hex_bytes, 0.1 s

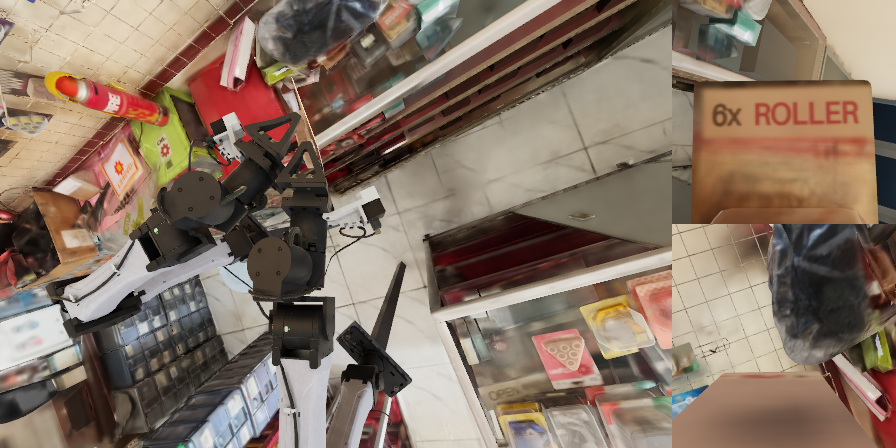R -171 399 54, -7 35 93, -22 91 -36, 92. L -200 399 107, 53 43 73, 26 -90 35, 64. Camera 669, -31 95 -9, 95 31 0

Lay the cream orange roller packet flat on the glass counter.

7FC8007FB8008008000008008008008008008006B8
